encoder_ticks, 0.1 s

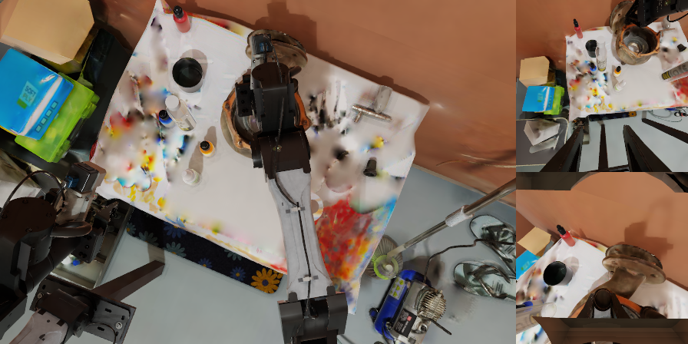R joints 30 142 134 -33 -4 3, 568 79 151, 61 43 -66, 51 -86 -9, 21. L joints -8 59 72 -67 0 0, 249 224 277, 60 -8 -80, -14 -99 -1, 49. Camera 314 -15 972, 9 3 -100, 35 -94 1
2387,3669,3569,1672,2002,2087,21,1953,2716,2872,1288,2043,2046,49

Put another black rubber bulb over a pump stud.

2387,3668,3537,1698,1997,2085,18,1953,2716,2872,1288,2043,2046,50
